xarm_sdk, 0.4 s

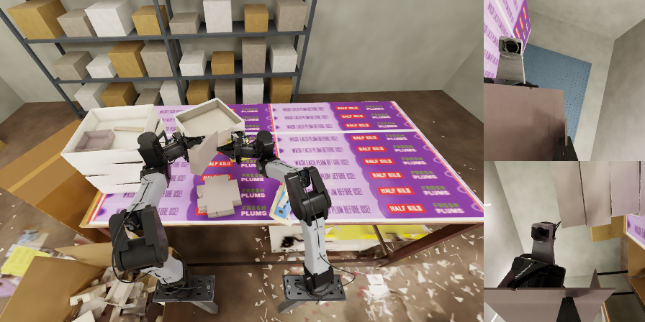R 440 107 273, 5 100 6, -16 7 -98, 0. L 422 161 351, 55 -83 2, 26 19 95, 1. Camera -125 6 860, 65 2 -76, 0 -100 -2
right.set_servo_cartesian([439.9, 107.4, 273.1, -86.4, 9.6, -2.3])
right.set_gripper_position(0)
left.set_servo_cartesian([422.1, 161.4, 351.2, 89.0, 18.5, 33.4])
left.set_gripper_position(9)

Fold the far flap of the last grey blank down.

right.set_servo_cartesian([452.8, 106.5, 272.4, -85.5, 9.9, 2.1])
left.set_servo_cartesian([422.1, 161.4, 351.2, 89.0, 18.4, 33.4])
left.set_gripper_position(0)
